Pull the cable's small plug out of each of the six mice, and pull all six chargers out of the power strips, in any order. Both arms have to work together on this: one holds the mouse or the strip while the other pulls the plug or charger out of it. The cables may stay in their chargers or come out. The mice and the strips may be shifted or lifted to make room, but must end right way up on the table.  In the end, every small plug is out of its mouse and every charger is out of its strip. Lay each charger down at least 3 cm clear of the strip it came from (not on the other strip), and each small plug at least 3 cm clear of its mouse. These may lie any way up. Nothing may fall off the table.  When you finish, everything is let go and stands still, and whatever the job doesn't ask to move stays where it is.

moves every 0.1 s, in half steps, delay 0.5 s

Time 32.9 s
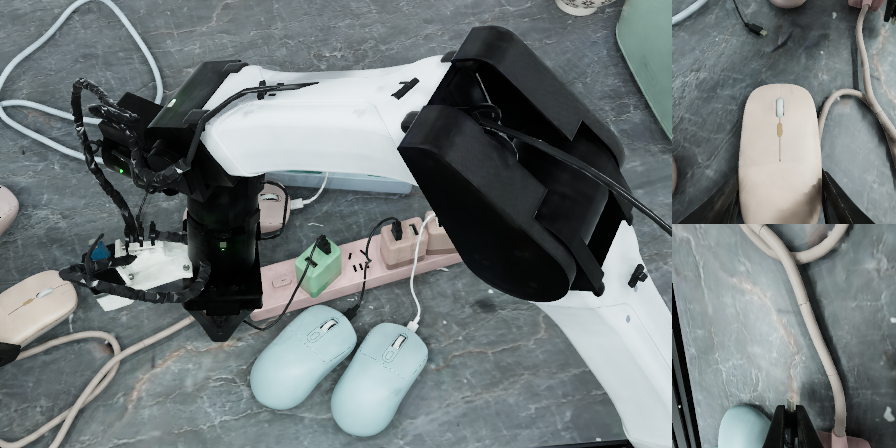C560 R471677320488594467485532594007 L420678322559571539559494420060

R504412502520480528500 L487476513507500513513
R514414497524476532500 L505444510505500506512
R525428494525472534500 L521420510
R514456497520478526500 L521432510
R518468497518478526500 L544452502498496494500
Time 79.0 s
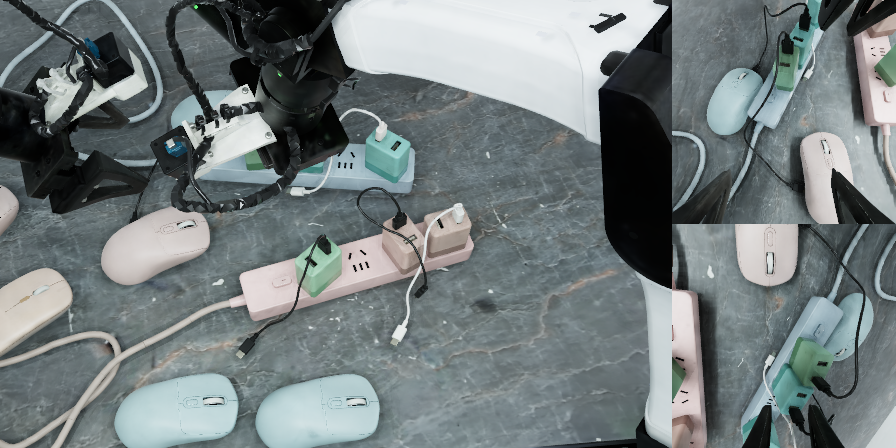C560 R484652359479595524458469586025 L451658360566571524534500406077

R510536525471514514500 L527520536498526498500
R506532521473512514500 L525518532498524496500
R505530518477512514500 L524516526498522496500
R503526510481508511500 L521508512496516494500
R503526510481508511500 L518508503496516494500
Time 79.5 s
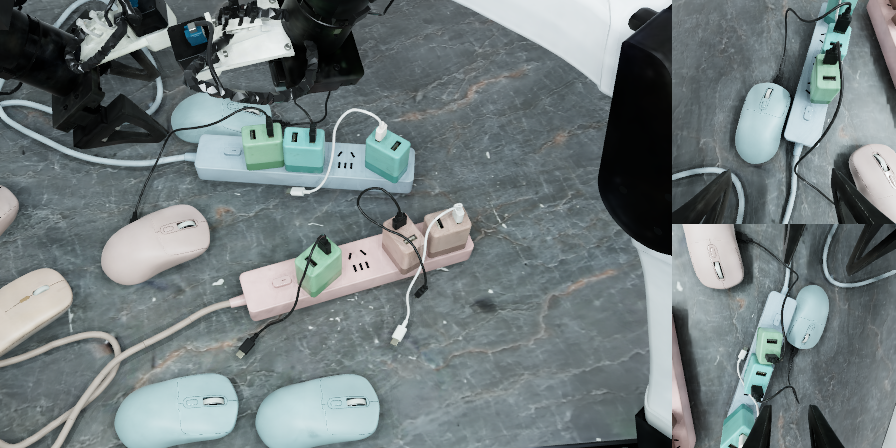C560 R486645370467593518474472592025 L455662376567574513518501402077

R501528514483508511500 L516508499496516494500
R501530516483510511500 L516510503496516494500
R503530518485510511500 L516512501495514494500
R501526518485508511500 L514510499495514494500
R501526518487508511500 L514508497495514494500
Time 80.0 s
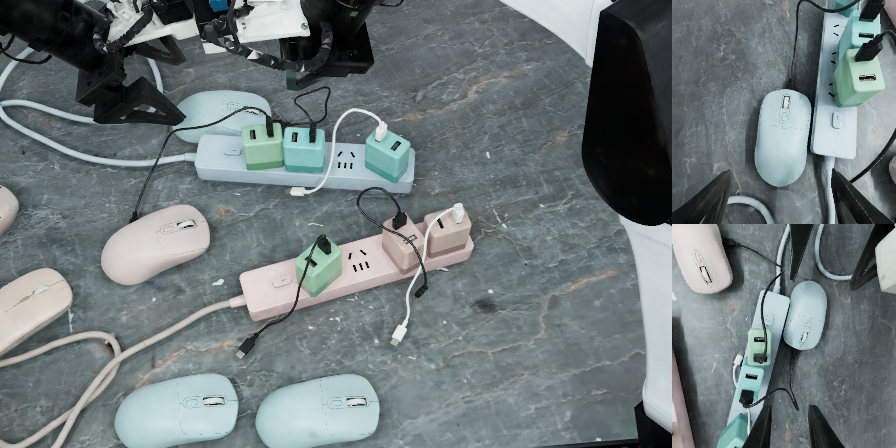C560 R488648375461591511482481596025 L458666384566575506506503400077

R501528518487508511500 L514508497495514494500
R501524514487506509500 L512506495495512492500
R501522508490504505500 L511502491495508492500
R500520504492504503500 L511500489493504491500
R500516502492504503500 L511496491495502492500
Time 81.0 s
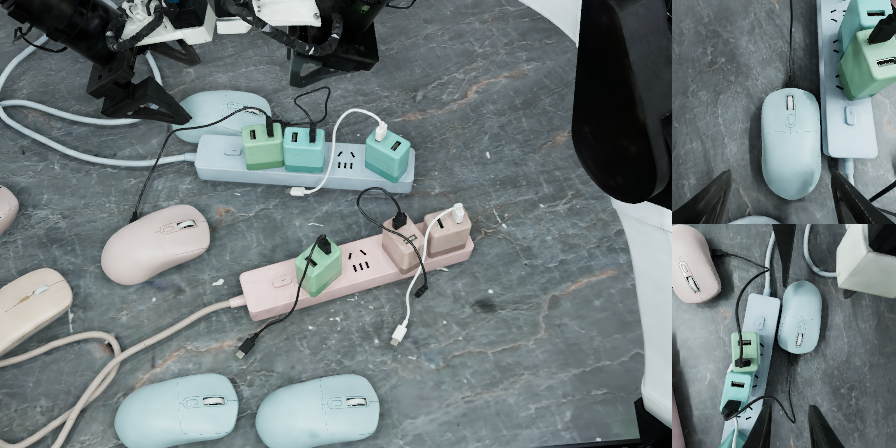C560 R488652379454589506490488599025 L460670387566575499494503400077

hold
hold
hold
hold
hold
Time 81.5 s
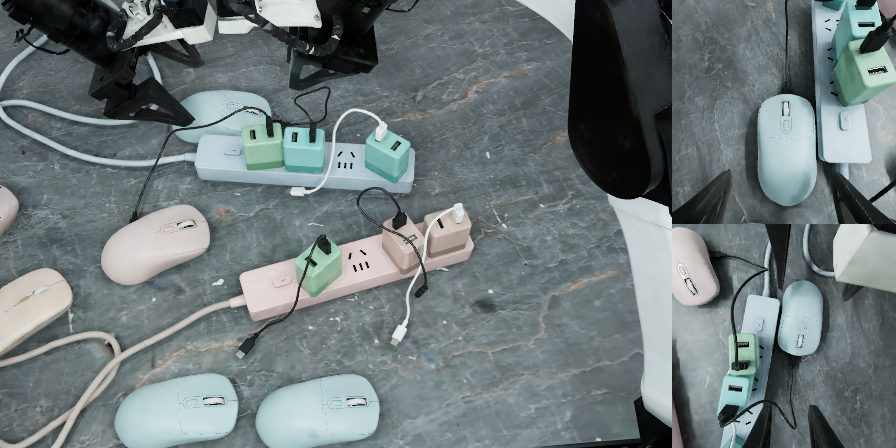C560 R488654379453588504491491599025 L461670386568573496493501400077

R502504504498504504500 L500526498498498502500
R501508510495508508500 L500550498496496504500
R503514516493510509500 L500566498496496504500
R503520518491510511500 L498574496494496504500
R501522516491508509500 L498552500
R499524512491506507500 L496530502
R498518504494504504500 L496512504
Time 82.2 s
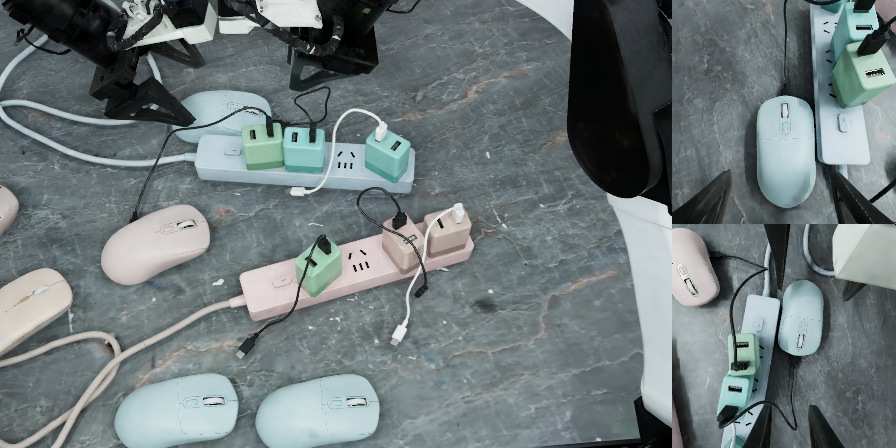C560 R488654380452588503492492599025 L461670386569573496493501400077

R498512500 L496508502
R498506500 L496508500
R498506500 L496508500
R498506500 L496506500500498502460
R498506500 L496504500502498502460
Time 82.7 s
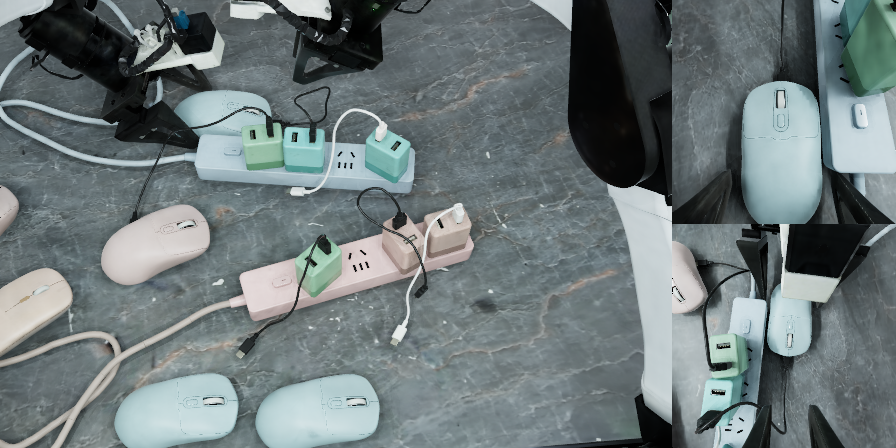C560 R489656383448585503498495600025 L461679385569573494493499400077

R498506500 L496500502502500502460
R500506500 L496500502502500502460
R500504498 L496500502502500502460
L498484502502500500490
L498466502502498496490
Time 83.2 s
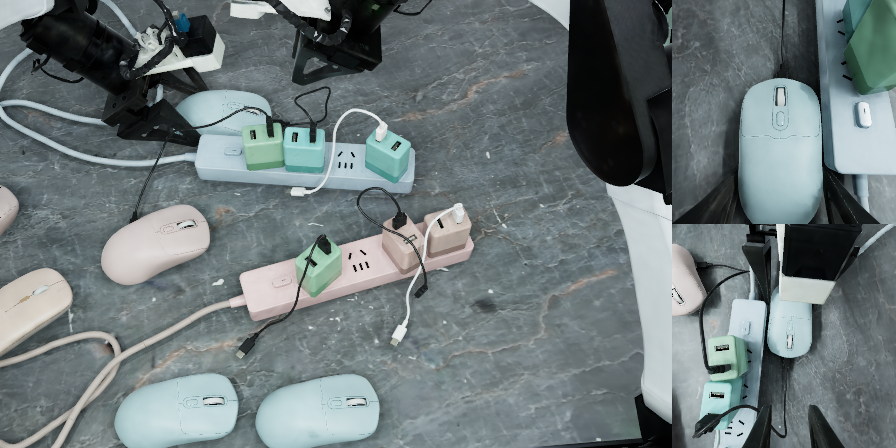C560 R489656383447585503499496600025 L461680385569573495494498400065

L499444508503494490490
L503428510503492484490
L509414513506492480490
L509408513506492476490
L507420511506494478490
L510430501504496478490
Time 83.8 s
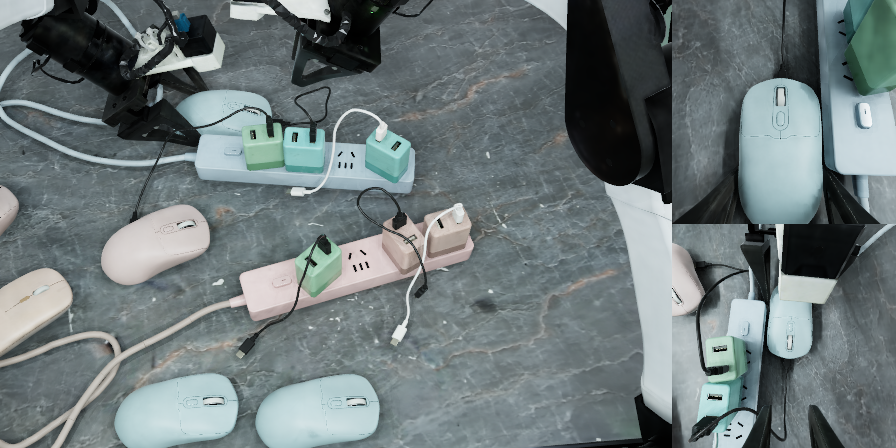C560 R489657383447585502499496600025 L461680385569572495495498400065

L513438493504498478490
L513438489504498478490
L515434493506498478490
L514432499508500479490
L514432499508500479490
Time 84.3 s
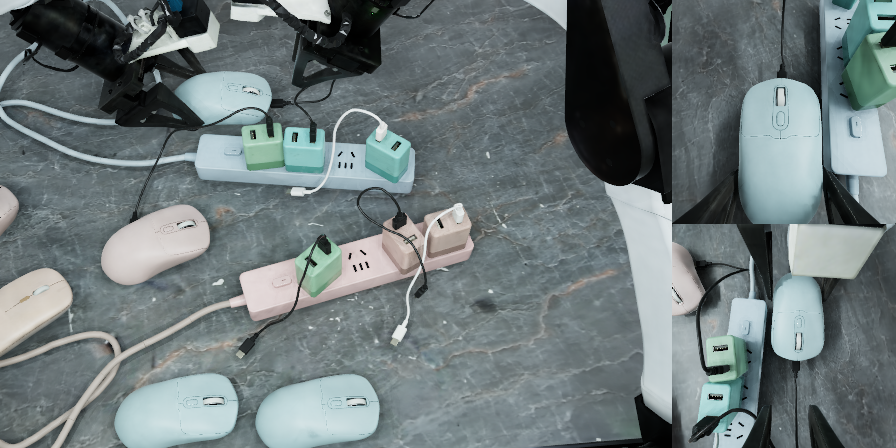C560 R489657383447585502499497600025 L462674386572570498498499400065

L514436497506500478490
L512440497506500480490
L512442503507500483490
L509444507507500483490
L509446507507500485490
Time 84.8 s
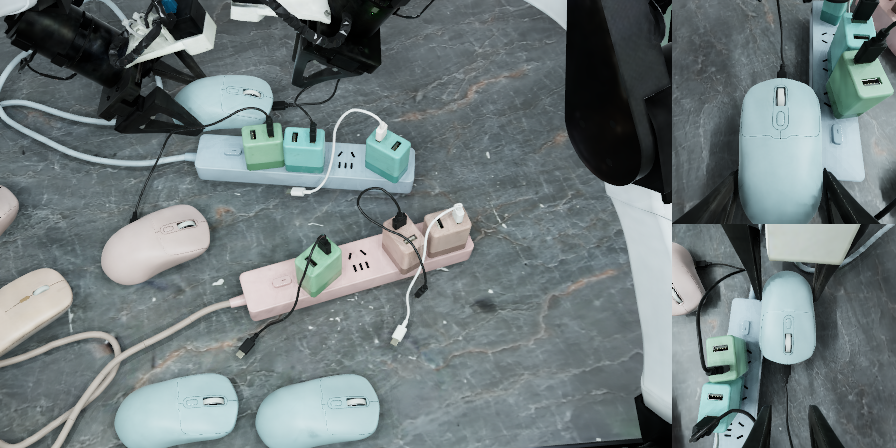C560 R489657383447585502499497600025 L463672383575566497499497400065

L507446507507500485490
L507446507507500485490
L505452506507500487490
L504464504505500490490
L502482502502500494490
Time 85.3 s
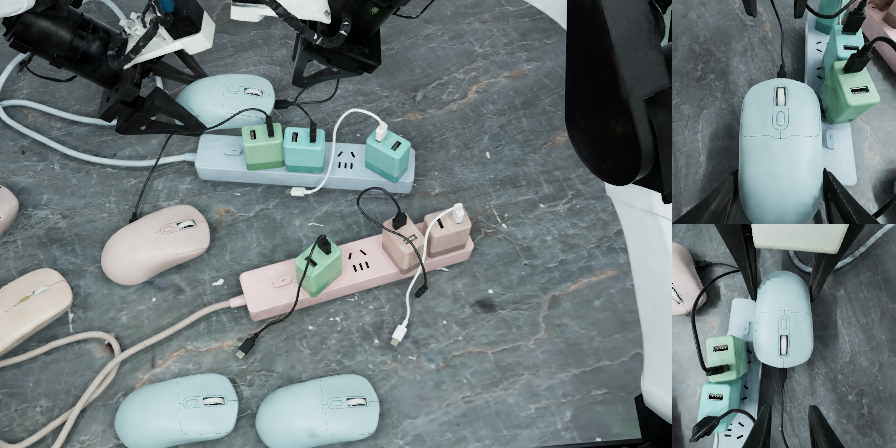C560 R489657383447585502499497600025 L464671382576564497498497400065

L502494500
hold
hold
hold
hold
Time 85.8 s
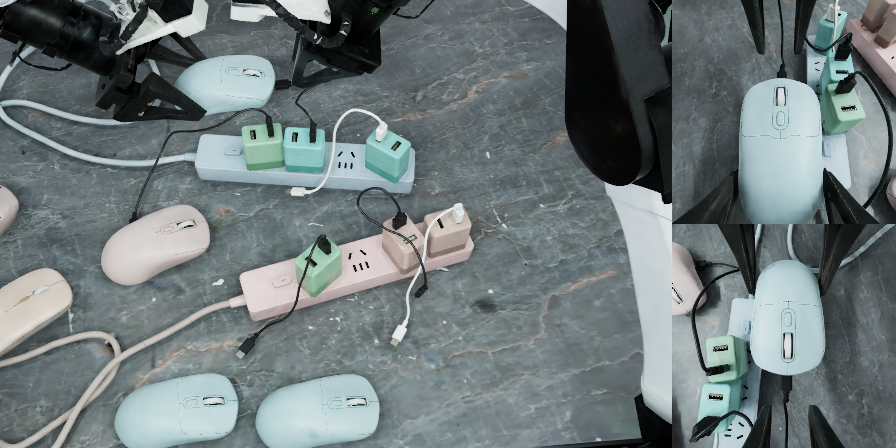C560 R489657383447585502499497600025 L464664383580560499499500400065

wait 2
R492514499
R484528499
R480536500
R476540502
R478534500
R486532501
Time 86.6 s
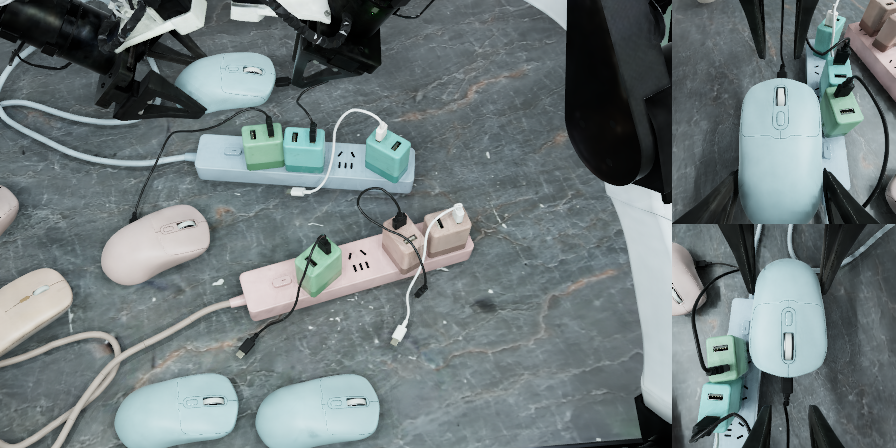C560 R489657383447585502499497600026 L464664383581559499499500400065

R494526502
R496522502
R496522500
R496524500
R496520500498500496474
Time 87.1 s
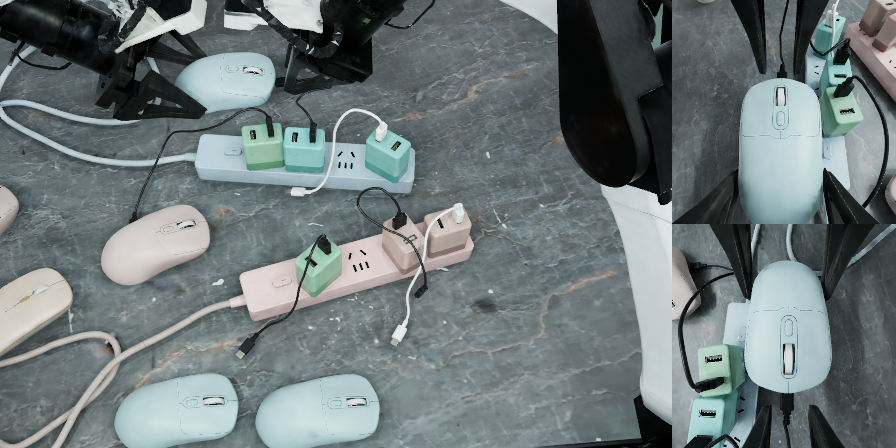C560 R486660383446584503499496600026 L464664383581559499499500400065

R498516500498500496474
R500506502500500498491
R500502502502500498492
R500502502502500498492
R502502502502500498492
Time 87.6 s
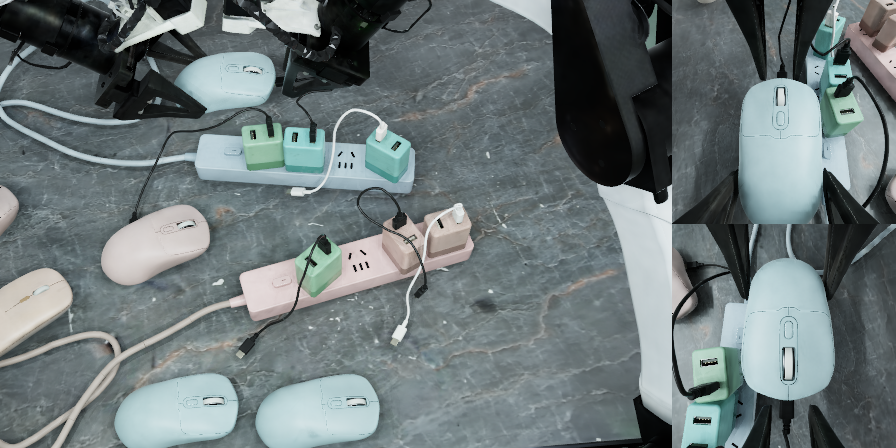C560 R486662383446584502499497600017 L464664383581559499499500400065

R506502502 L496500502
R512500503 L494500502
R522498502 L484502501
R530498502 L476504500
R530498498 L474504500
R534496499 L472506500
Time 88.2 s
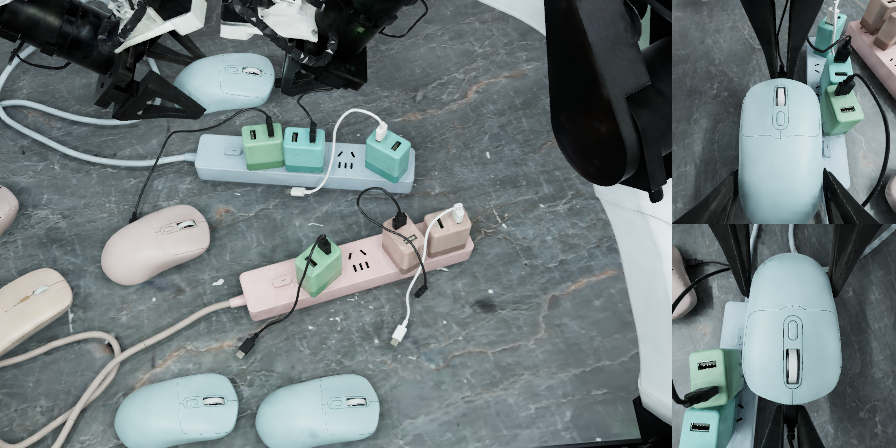C560 R486663383447585502499497600008 L464664383580560499499500400065

R540494499498502494492 L472508500
R544494500499504492492 L470510500
R548496500499506490492 L466512499
R552496500499506488492 L462514499
R556498501499506486492 L462518499494496498490
R558500501499506486492 L464520499492496497490
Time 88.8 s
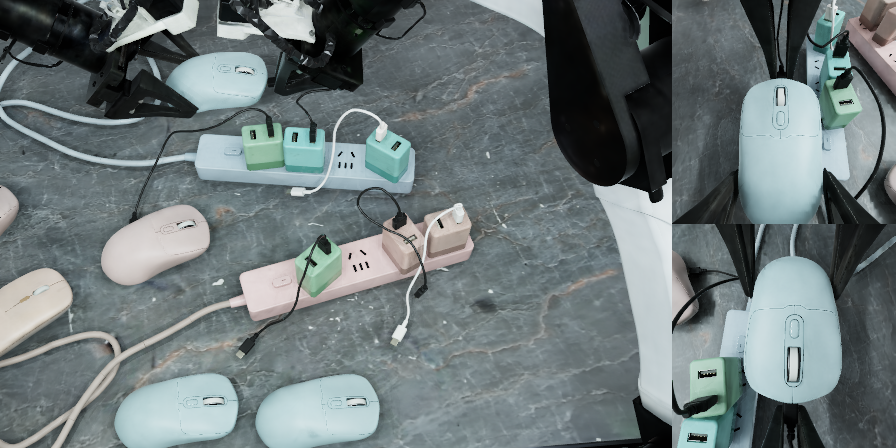C560 R484663383443582502497496600008 L462664383580560499498502400065

R560502503499508484492 L466520499492496499490
R560502503497508484492 L468522499492496499490
R560502503497508482492 L468522499492494499490
R562502503497510482492 L468522499492494499490
R560504503497510482492 L468522499492494501490
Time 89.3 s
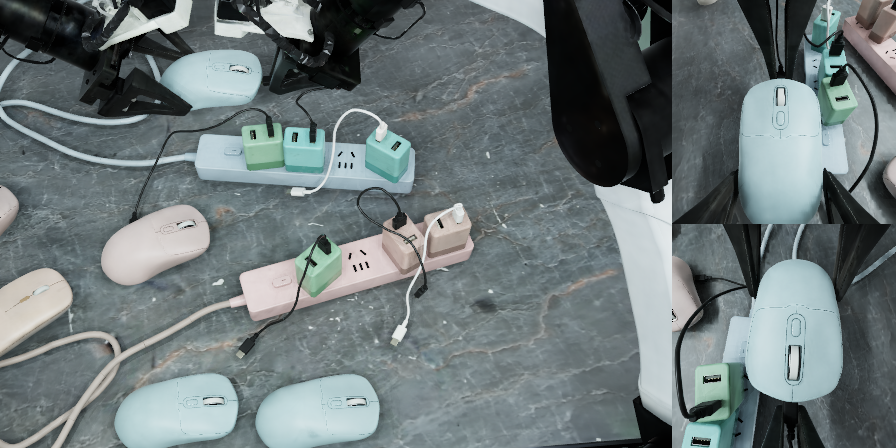C560 R482662383440580501496495600008 L461663383580560499497504400065

R556508503495510482492 L468524501492494503490
R554512504495510482492 L466528501494494505490
R554514504495510482492 L466528503494494505490
R554514506495510482492 L464528503493494507490
R554514506495510484492 L464528503493494507490
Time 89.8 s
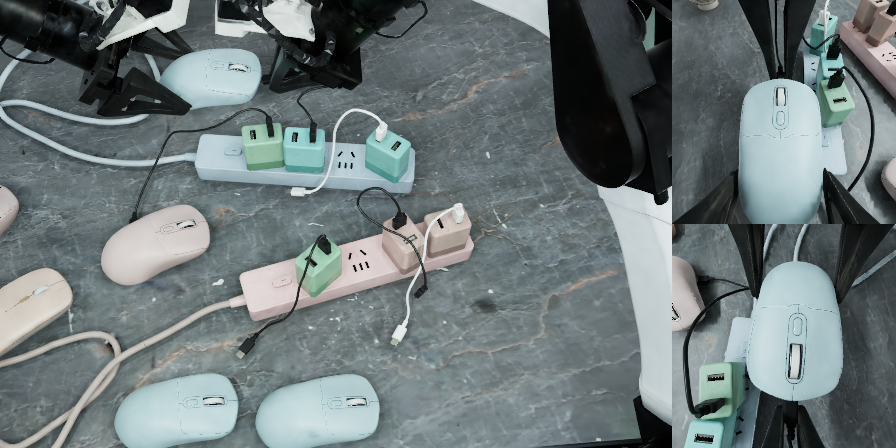C560 R483660382440580501495494600008 L461662383582558499496504400065

R554514506495510484492 L464528503493494507490
R554514506495510482492 L464528503493494507490
R554512506495510484492 L464528503493492507490
R554512506495512484492 L464526503493492507490
R554512506495512484492 L466528503493492507490
R554512506495512484492 L466528503493492507490
R500500500500500500492 L500500500500500500490
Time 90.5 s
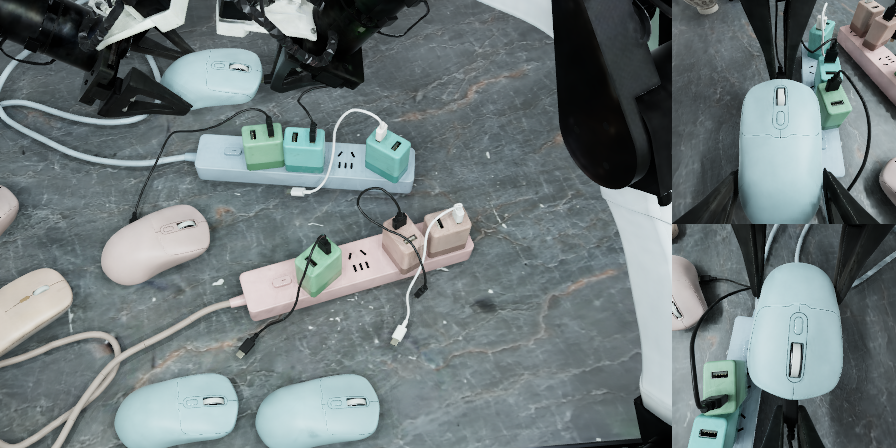C560 R483660382440580501494494600008 L461662382583556498496503400065

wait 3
R510504503498508494492 L498506502498498502490
R518510505497516490492 L498512502498496504490
R525516508495524486492 L498516502496494506490
R533520509496530480492 L498522502495492508490
R536518505495530482492 L494520500493494507490
R534514505495528484492 L488518499495494508490
R532510505497514486492 L484514501498496506490
R532508507499498486492 L482514501498496506490
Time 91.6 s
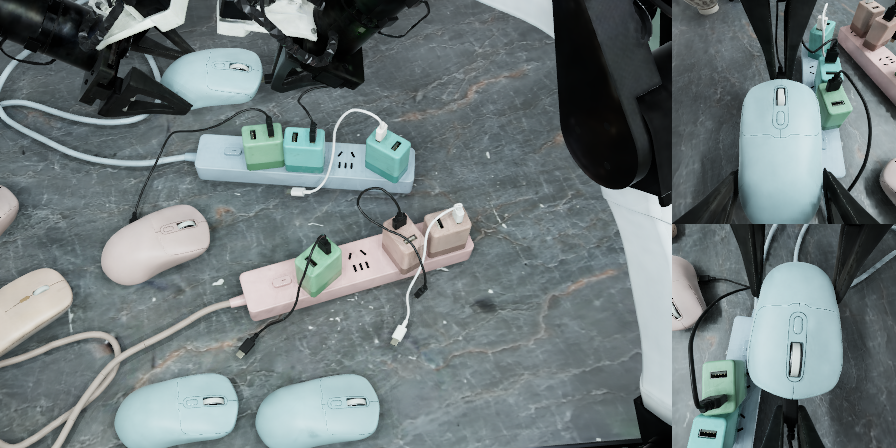C560 R483660382440580502496494600008 L462662383583556498496503400064

R532508505499484486492 L482514501498496506490
R530510504499474486492 L482514501497496508490
R528514502497474488492 L478518500497496510490
R530516502495476490492 L476520500497496510490
R530516500495496492492 L474520500497496510490
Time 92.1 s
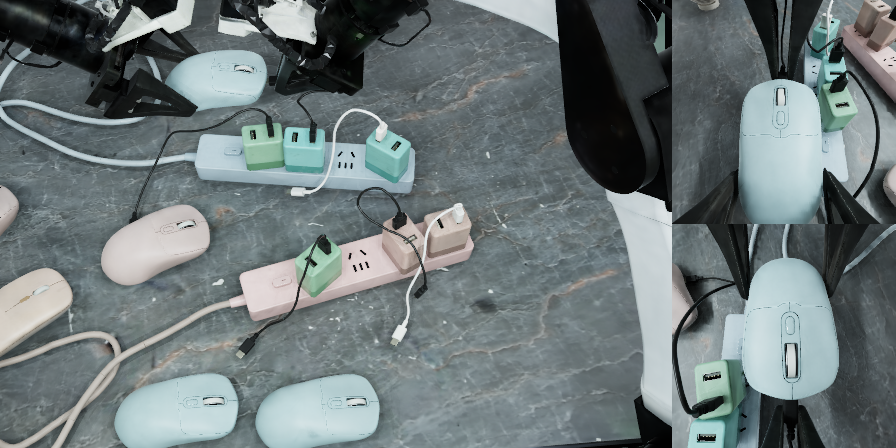C560 R484661382442582506504496600008 L463663383582557499497502400064

R532516501493514493492 L474520500497496510490
R536516499493520493492 L470520500497496510490
R542510499491524491492 L466518499497496508490
R544506502491520489492 L468516499498496506490
R522490502496512498492 L478514498
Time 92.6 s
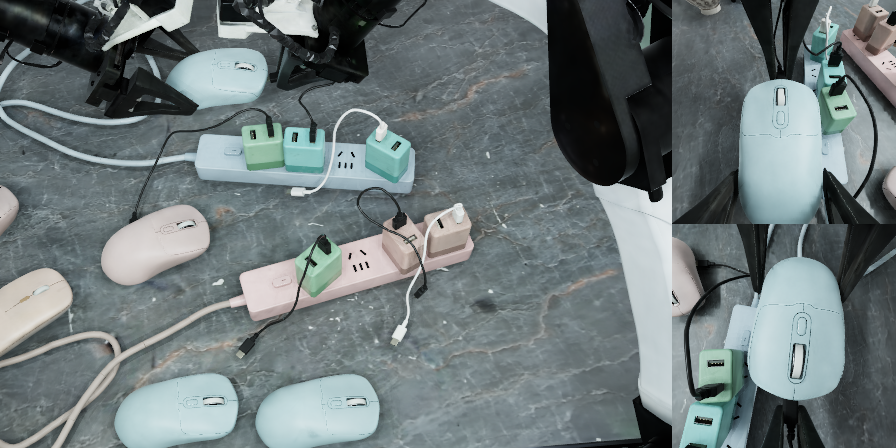C560 R484660383445583501489492599008 L463662383583556499497502400064

R488470497501502508492 L501514490498506502490
R475466490501498512492 L517514485498510502490
R469462489503496514492 L519512489500508502490
R467460489503496516492 L523514492500508502490
R465458491503496516492 L523514494500508502490
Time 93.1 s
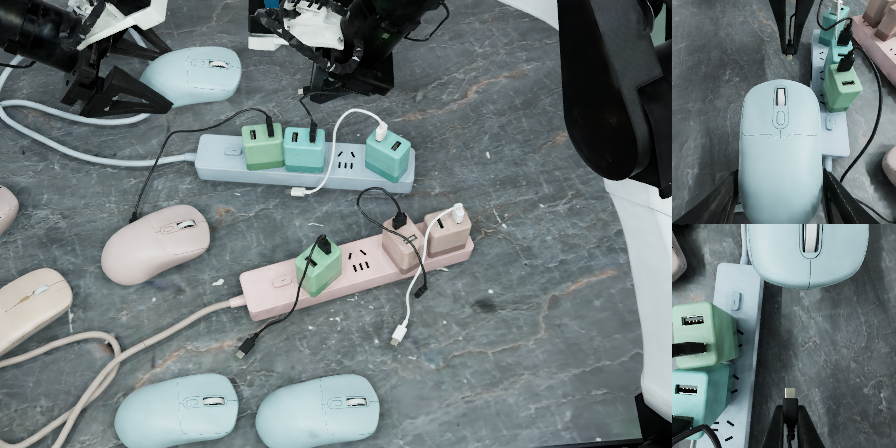C560 R494666384452588502500497600008 L455664385581558503503501400064

R464458493505496516492 L523514494500506502490
R462456493505496516492 L523514494500506502490
R466460495505496516492 L519512493
R468470495503494514492 L516512495
R474486494499494510492 L508510499
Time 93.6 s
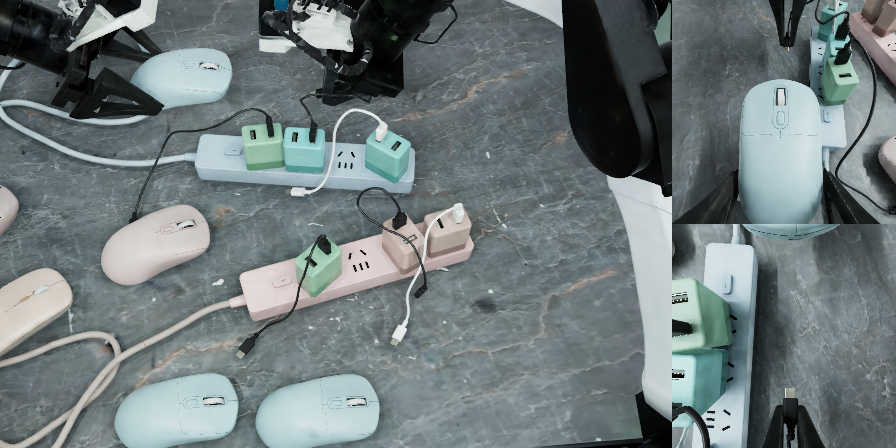C560 R496668384455589502501498600008 L453664384581559502502501400064

R484496497498496506492 L502510500
R492500501 L498510500
R496500504 L498506500
R498504504 L498504498
R500506504 L498504498
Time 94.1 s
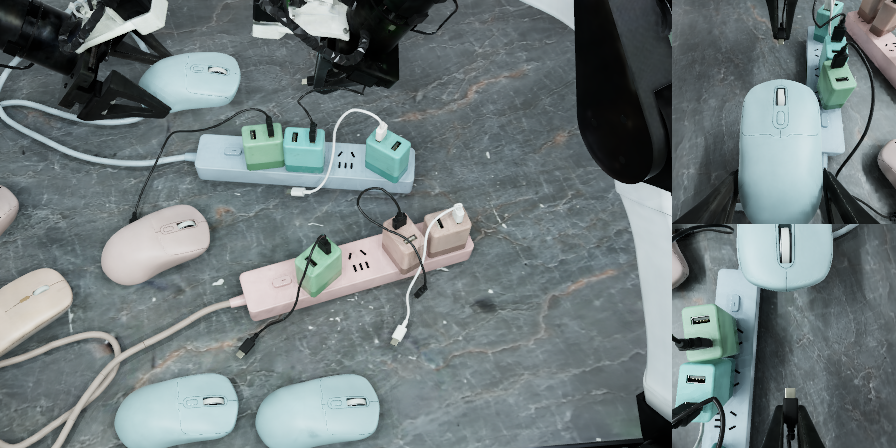C560 R494663383450587504501496600008 L456664383581559500500501400064

R502508502 L498504498
R502510500
R504512498
R504512498
R502512498
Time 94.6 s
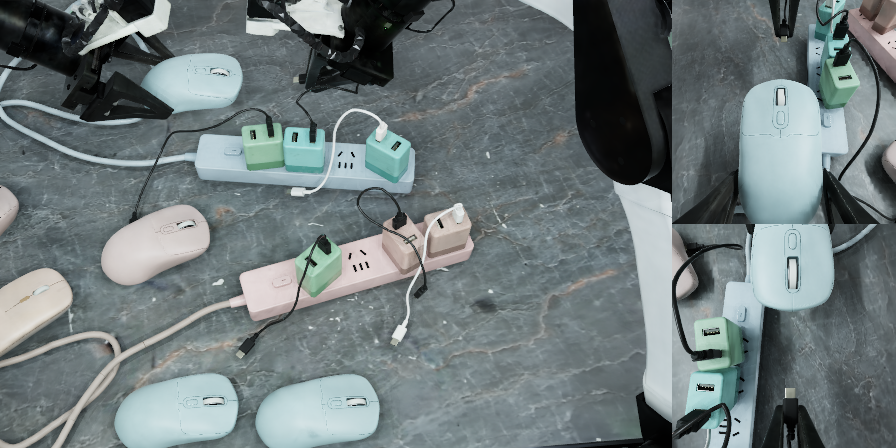C560 R492661383448585503500496600008 L456665383580559501499502400064

R502510498
R502506498
hold
hold
hold
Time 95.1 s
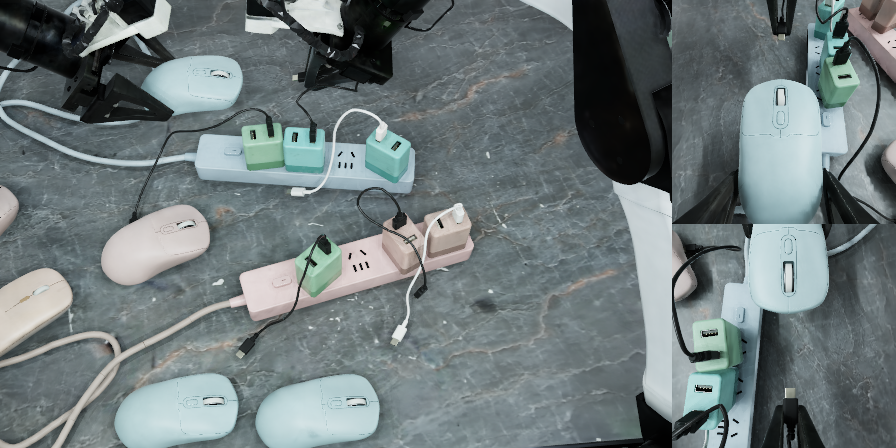C560 R492661384448585503500496600008 L456665383580559500499501400064

R504510504499492512492 L495510512498492502490
R505518508498484526492 L492520527496484506490
R507534513497480536492 L502536550495476512490
R513550519495478542492 L512544569495468514490
R509546515497480536492 L515538567497470514490
R501546512499476540492 L520532572499468516490
R499544510500474546492 L520528578499466518490
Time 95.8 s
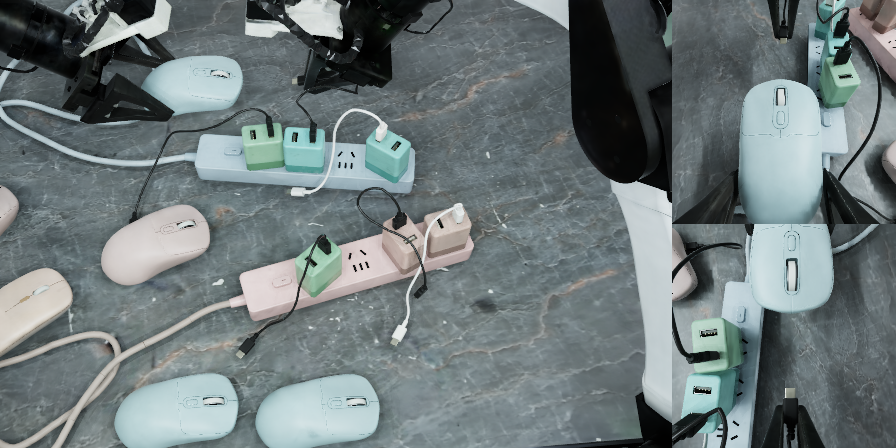C560 R491662383446584502498497600008 L456666383580560501501500400064

R499540510500472550492 L512526569503472514490
R505532512500472552492 L505522557505478510490
R505510512505480541492 L501508540507486507490
R509498509506488525492 L497498532508492505490
R514498501505496510492 L500498524508494505490
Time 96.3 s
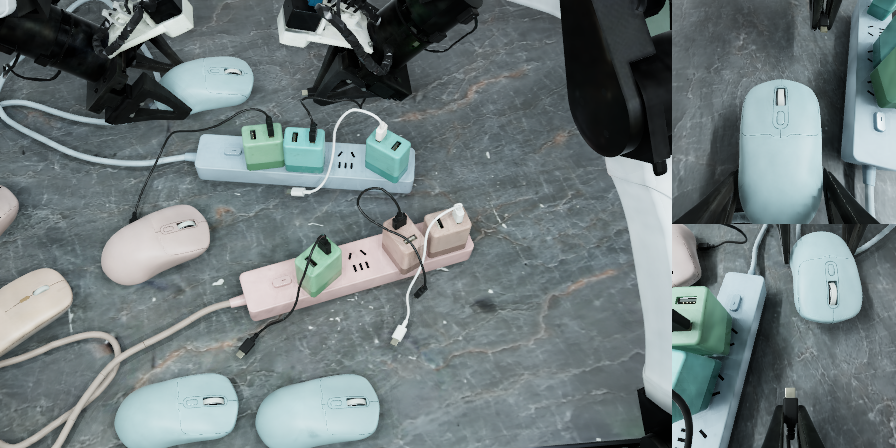C560 R493672386430571491488501599008 L457675391574567508517494402064

R512502501 L500498522508496503490
R520492504502500500518 L500484520506496502514
R526478504502500498518 L501470518506498502514
R534452507500502496515 L499446508506498502513
R537424511 L500424498506500502500
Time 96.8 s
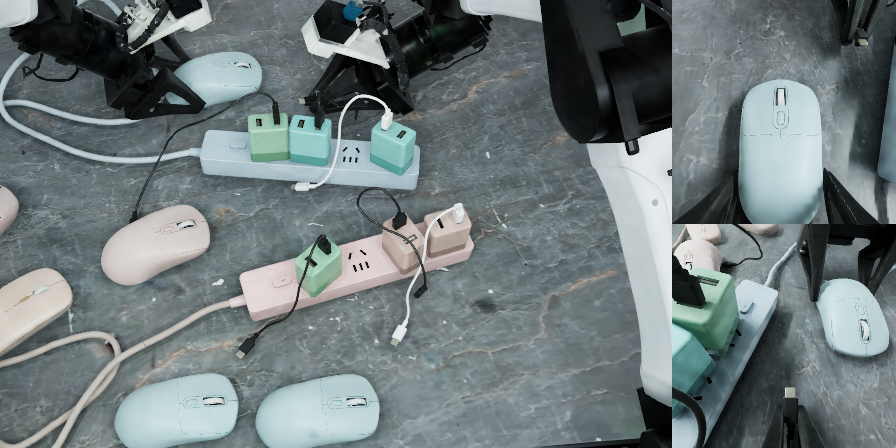C560 R491676388416551480475497597008 L459680396570570514526493404064

R537388511505506492500 L497408468508506499500
R540360507505508488500 L496386448512514495500
R538352501507512483522 L500386428517522489479
R534360497506514476522 L504402420517528483479
R531392488502516476512 L506430422516526481488
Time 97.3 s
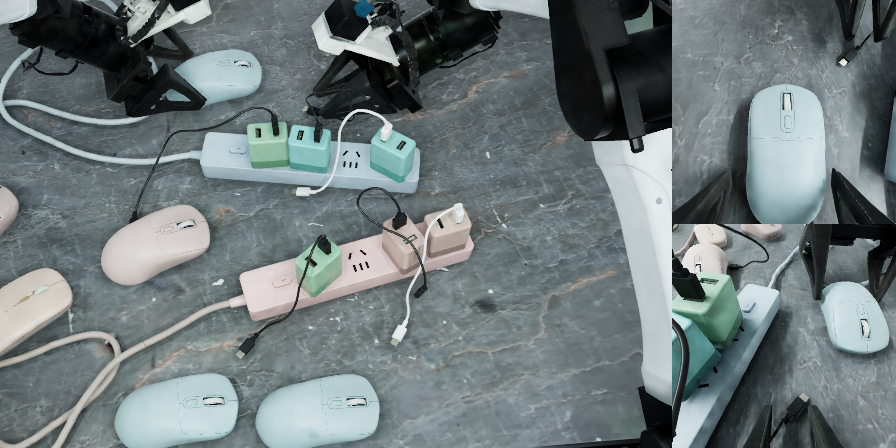C560 R494675388416550480475498597025 L458678398569571515527494404077

R519434467496522470500 L516452421514528479500
R506464448497526464500 L528458422514530477500
R502480454496522470500 L527456444516524481500
R484492451502522472500 L539462459516522481500
R478508450506524472500 L555470466514520481500
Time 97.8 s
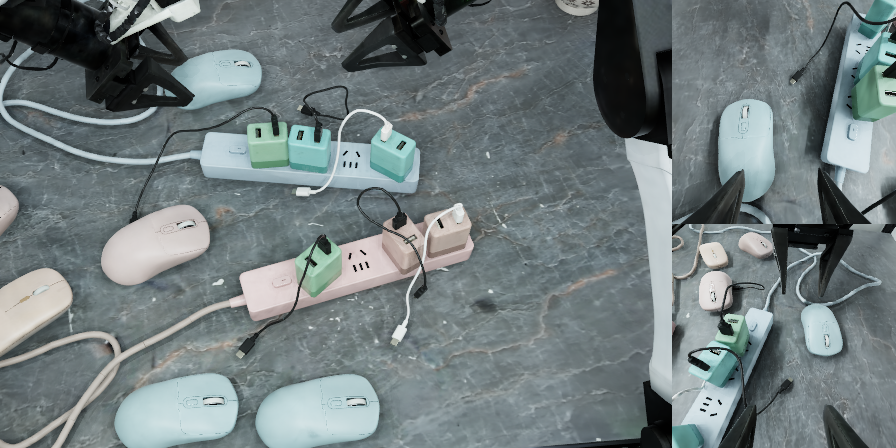C560 R500653390419556486479494598047 L459666386572568511518496402057

R482516448506526472500 L559476469512520481500
R484508455510526473500 L554486478510518481500
R488498469514528475500 L541492491510514481500
R496498474512528477500 L532502497507512483500
R501492490511522485500 L522506496503510486500
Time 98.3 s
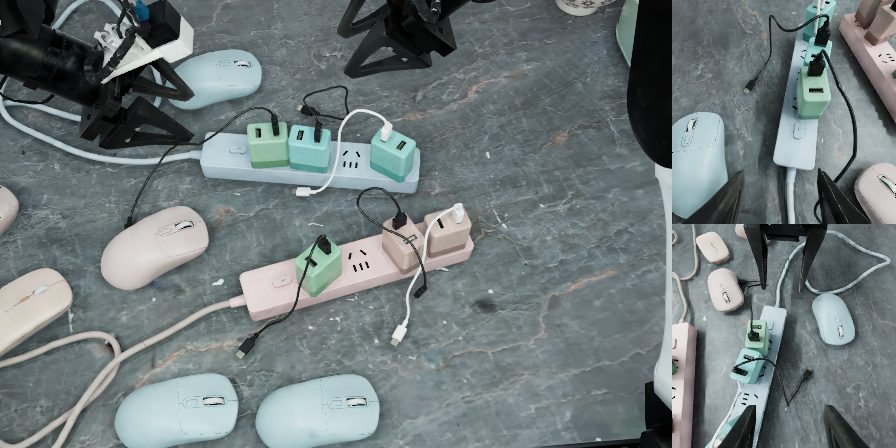C560 R500650380429570491489501599047 L462666374579562502506496400057

R498498502511518489500 L520504496503508488500
R499506508509516493500 L518496497503508490500
R496508504509512493500 L518492499505508490500
R494506502508510495500 L518494499505506490500
R492504503508508497500 L516492499505506490500
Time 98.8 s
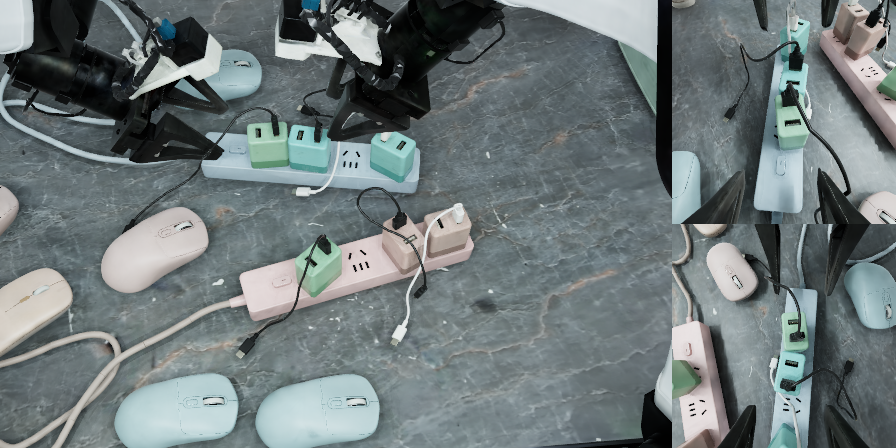C560 R497655367442581497498503600047 L470667371583556496497498400057

R494506504508508497500 L516490501505506490500
R494506504506508496500 L516492501503506490500
R494508502506508496500 L516494501503506490500
R494504502506506496500 L514490503505506490500
R496502502504506498500 L512484503507504493500
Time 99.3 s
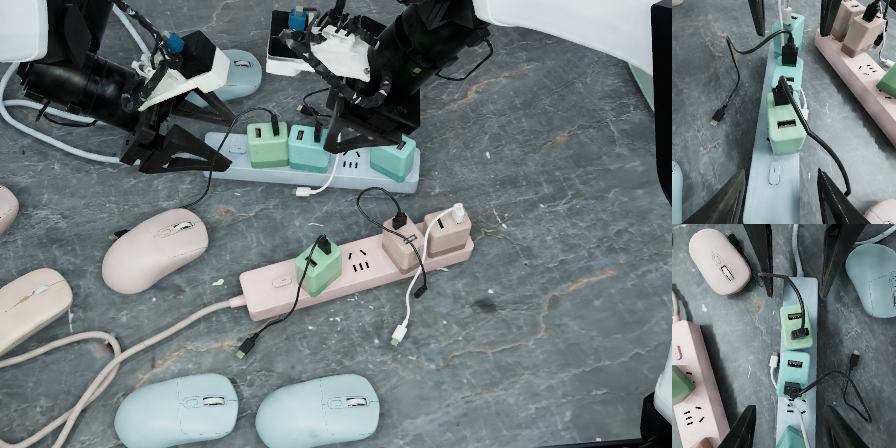C560 R497659367446584501504501600047 L472670370584554493494497400057

R498498504506506498500 L510482505507504493500
R500498506504506500500 L510482505507504493500
R500498504504504500500 L510482503505504492500
R498496504504504500500 L510484503504502494500
R498496504 L506488500
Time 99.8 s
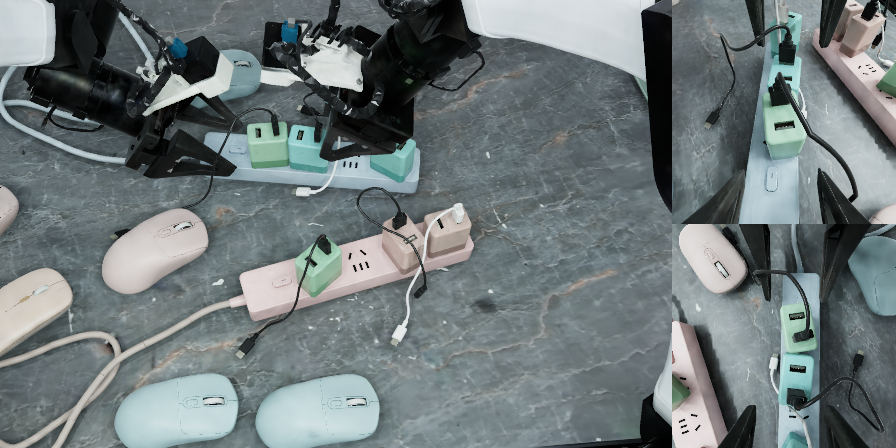C560 R496661366448586503506500600047 L473672369585552492493496400057

R498494502 L504492500
R498492502 L500494500
R500492502 L500494502
R500490500 L500496502
R500492500 L500496502
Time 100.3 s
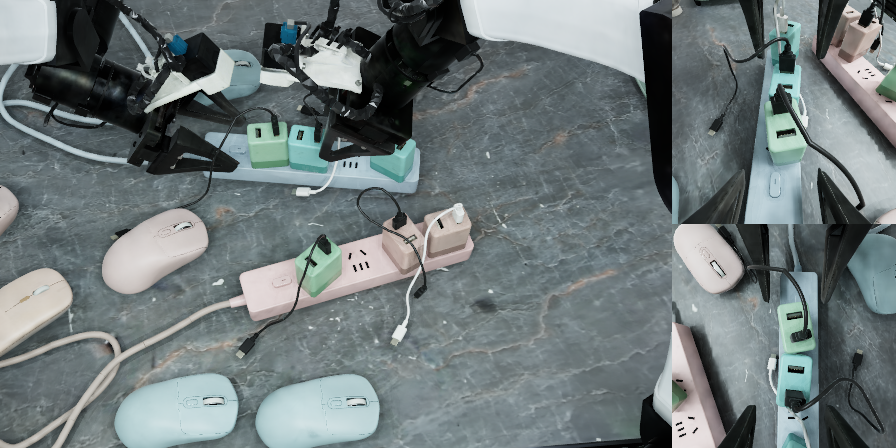C560 R496661366449586504507500600047 L474670370586551491491498400057

R500492500 L498496500
L498496500
hold
hold
hold
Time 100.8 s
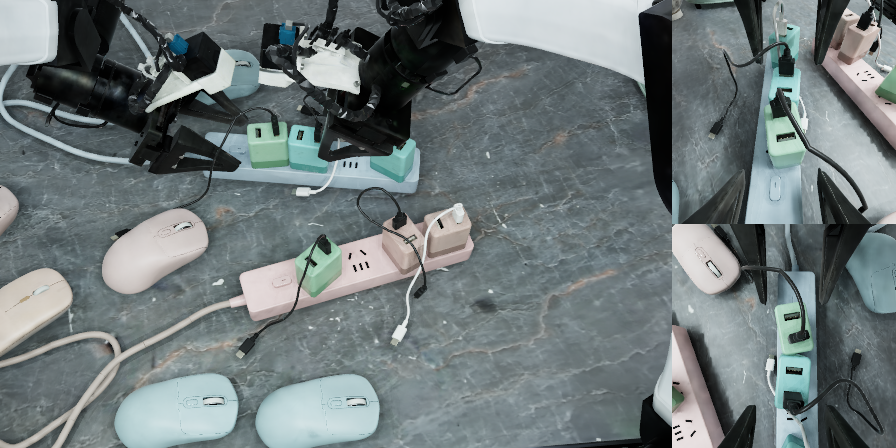C560 R496661367449586505508499600047 L474670370586550491491498400057

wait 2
R500504502500500498500 L504500502502502500500
R500510504500502496500 L509504507
R488524505 L509524507
R473540506 L509542507
R465550507 L507554507
R465560507 L504566502
R479550508 L502562496494502502500
R489532511 L503552492494502502500
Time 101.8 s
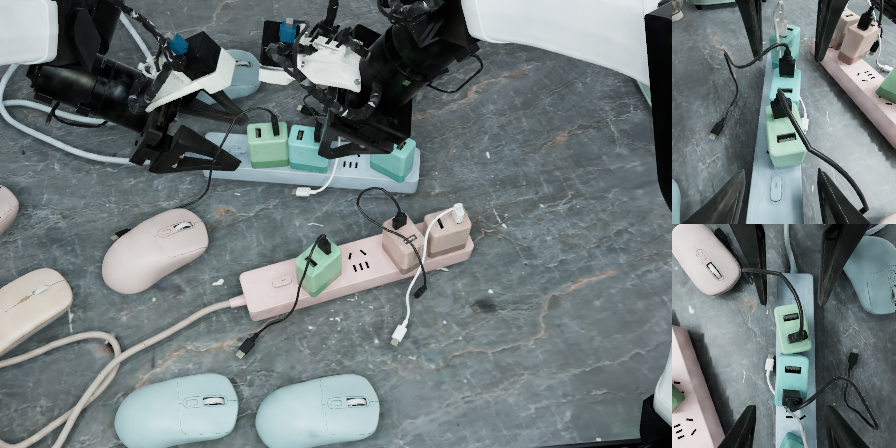C560 R496661367449586506508498600047 L474670370586550492491499400057

R495520510 L503540490494502502500
R495520508 L503536490494502502500
R495520508 L501536490492502501500
R495520508 L501536488492502501500
R498518506498502500460 L501532490494502502460
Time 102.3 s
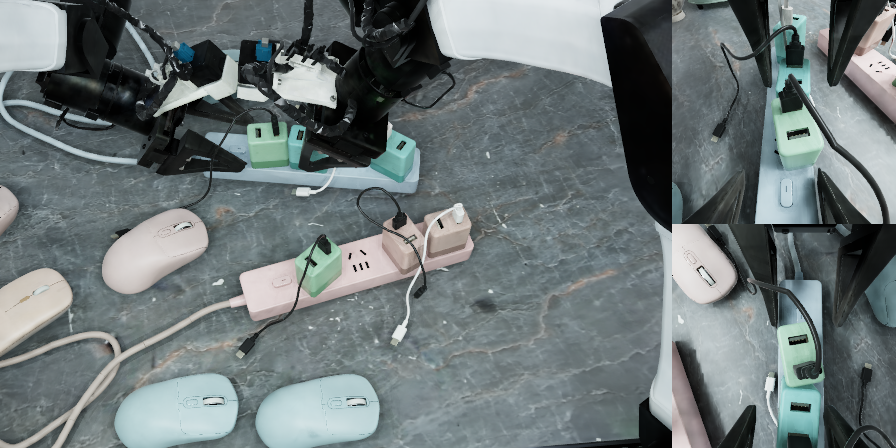C560 R491666367449586506508498600047 L475674372587550493490503400057

R498510506500500500460 L500518494496502502460
R498502502500500500473 L500508498500500502460
R498502500500498500475 L500508498500500502460
R498502500500498500475 L500508498500500502460
R498502500500498500475 L500508498
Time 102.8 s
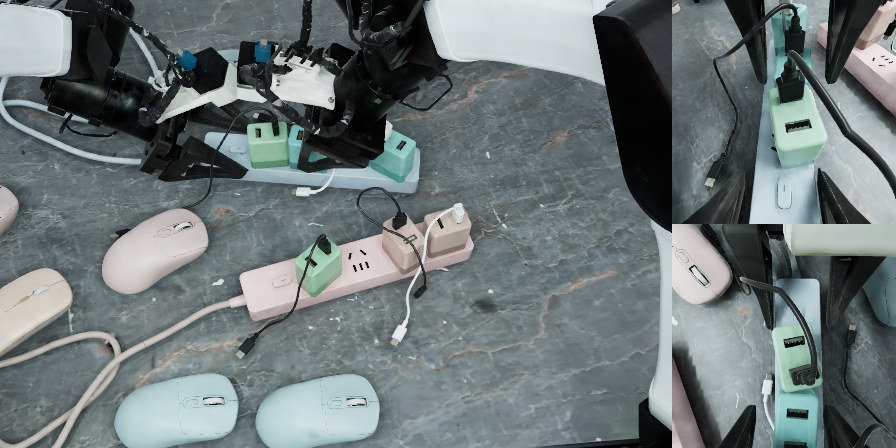C560 R491667367450586506509498600037 L475677371586550492490501400050

R498500500 L491532493497500512490
R498498502498498502490 L481554488494498522490
R492480505500498506490 L481556488494498524490
R485460509501498510490 L479558488494498524490
R485456511501498510490 L481556488494498524490
R485454511503498510490 L481556488494498524490
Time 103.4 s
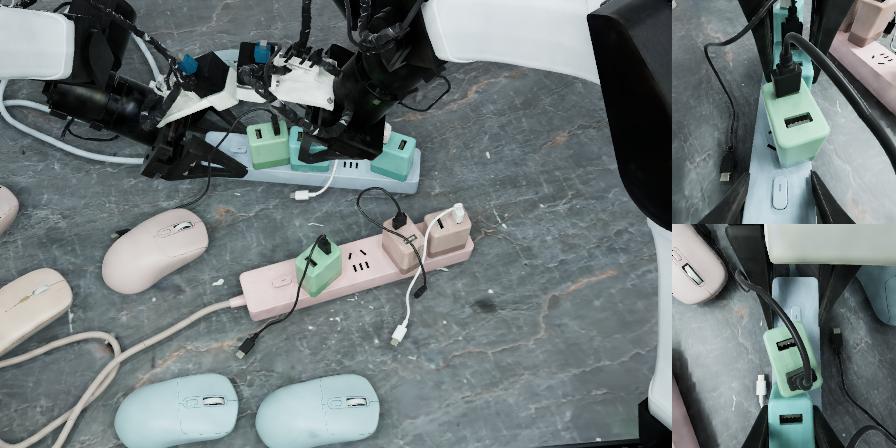C560 R491668368450586507509498600026 L475677371587549491490500400044

R485456511495498512490 L481558488494498524490
R487456511487498513490 L481556488494498524490
R485456511495498514490 L481556488494498524490
R481456507509498515490 L481556488494498522490
R482454503523498514490 L481556486496500522490
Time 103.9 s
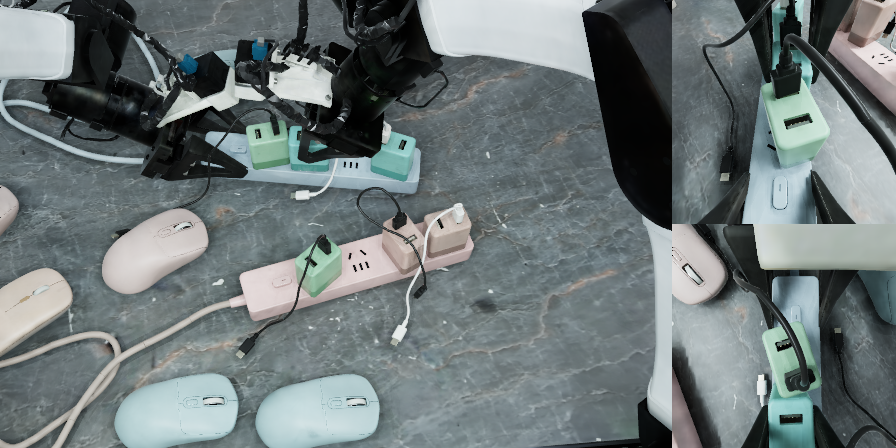C560 R491668368451587505509500600026 L475677371587549491490500400044

R484454505533498513490 L481556486496500522490
R483448507527500510490 L483552489496500520490
R483442509517500509490 L485546489497500518490
R487442509509498507490 L491532493497500514490
R491442507505498506490 L494522496497500508490
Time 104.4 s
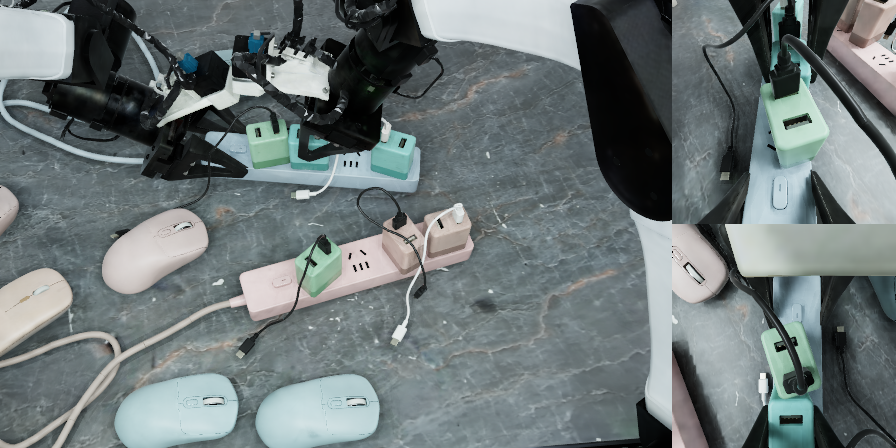C560 R491668368453588501509504600026 L475677371587549491491499400044

R494444505502500506490 L496514498498500504490
R491446507503500508490 L494514500498498506490
R491440509505498508490 L490516501499498510490
R493436509505498510490 L490518501499498510490
R495432510507498511490 L488518503499496512490
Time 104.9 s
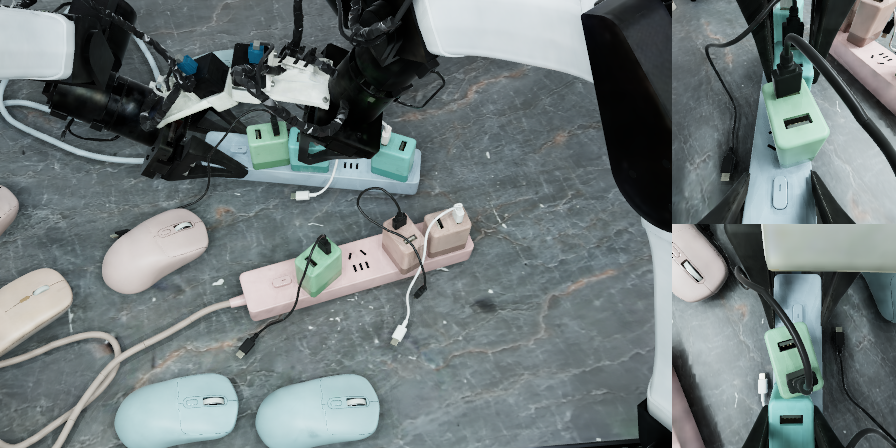C560 R491668367454588505509499600026 L476677371587549491489500401044

R495428510507498513490 L488520503499496512490
R495426510509498513490 L486522505501496514490
R495422510509498513490 L486520505501496514490
R493422509509498515490 L485520507501496514490
R491424511509498515490 L486520505501496514490
